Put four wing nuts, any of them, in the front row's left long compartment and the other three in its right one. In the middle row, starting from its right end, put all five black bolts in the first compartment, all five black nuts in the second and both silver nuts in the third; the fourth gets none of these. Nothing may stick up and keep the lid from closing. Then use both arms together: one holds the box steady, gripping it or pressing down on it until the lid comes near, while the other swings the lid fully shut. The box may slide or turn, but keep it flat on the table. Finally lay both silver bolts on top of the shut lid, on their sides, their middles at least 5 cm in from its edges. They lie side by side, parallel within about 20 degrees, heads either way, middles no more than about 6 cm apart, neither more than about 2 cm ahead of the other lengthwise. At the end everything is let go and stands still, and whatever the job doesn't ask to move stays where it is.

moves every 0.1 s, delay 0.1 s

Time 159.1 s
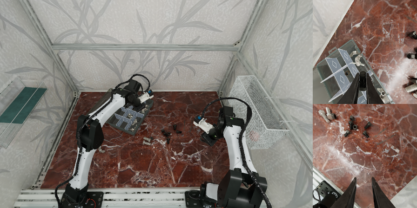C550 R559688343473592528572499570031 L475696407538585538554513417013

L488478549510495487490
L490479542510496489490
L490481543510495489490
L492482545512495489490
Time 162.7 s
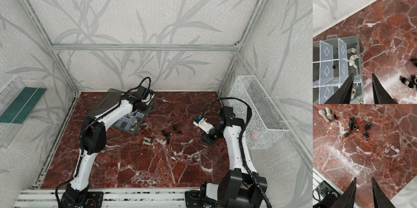C550 R559688343473592528572499570031 L483700401524584549586504450037

L509474472501491498500
L508475471501490498500
L508477465500489498500
L508475471501491498500
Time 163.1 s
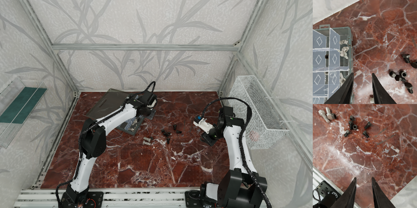C550 R559688343473592528572499570031 L488700390519586547590504456037

L509475471501490498500
L508476470501489498500
L509477465500489499500
L507477471501491498500
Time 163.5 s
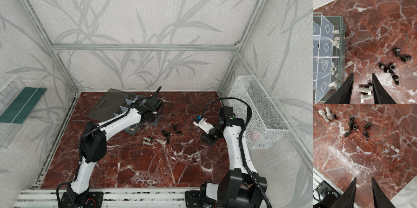C550 R559688343473592528572499570031 L493699379515588545592504462037

L508477470501491498500
L507477470501489498500
L509477466500489498500
L508476472501491498500
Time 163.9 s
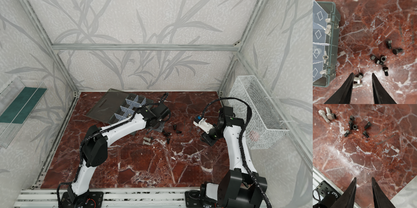C550 R559688343473592528572499570031 L498699367511590542595504468037

L513475475502492496500
L517474477503492495500
L521477475503493495500
L519481479503494496500
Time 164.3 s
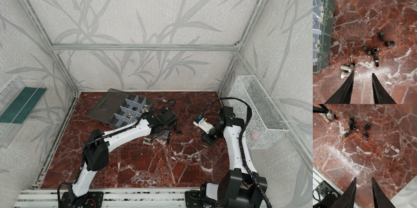C550 R559688343473592528572499570031 L505696357511590542596501472037

L518497481501495498500
L516512485499494500500
L517523486498495501500
L513518490499496501500
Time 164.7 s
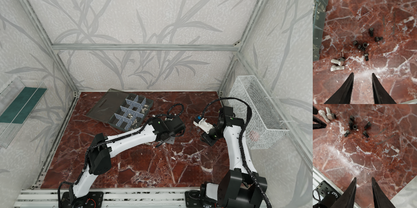C550 R559688343473592528572499570031 L512699350511591541597499475037

L509515499500496500500
L506510508501495498500
L505510513501495498500
L506511514502496498500
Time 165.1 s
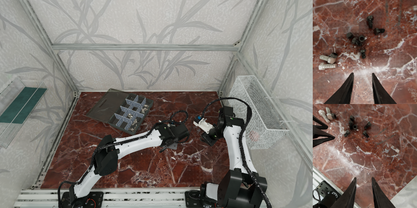C550 R559688343473592528572499570031 L514706347508592538597501477037

L505508513502497498500
L504504514502498497500
L503502515502498497500
L501503514502498498500
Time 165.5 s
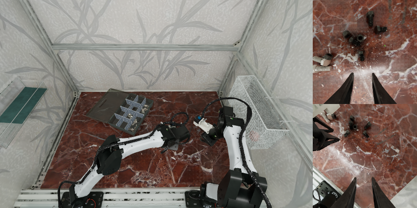C550 R559688343473592528572499570031 L515710348508592538598500479037

L500506513
L500508511
L499508511
L499505510
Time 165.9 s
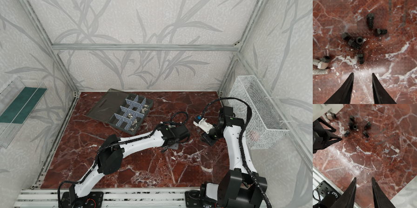C550 R559688343473592528572499570031 L516711350509592539598499479037

L498504509
L497503508
L497502508
L497501508
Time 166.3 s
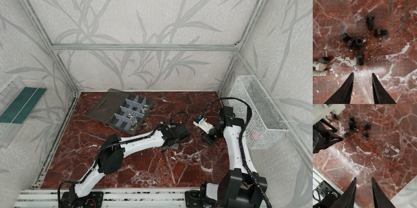C550 R559688343473592528572499570031 L516712350509592539598499480037

L497501507
L497501507
L497501507
L497501507
L497501507
L497501507
L498501505
L499501502
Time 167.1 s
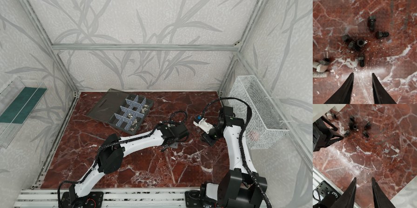C550 R559688343473592528572499570031 L515712352509591539598498481037

hold
hold
L499506502
L498511504
L498516506500501502500
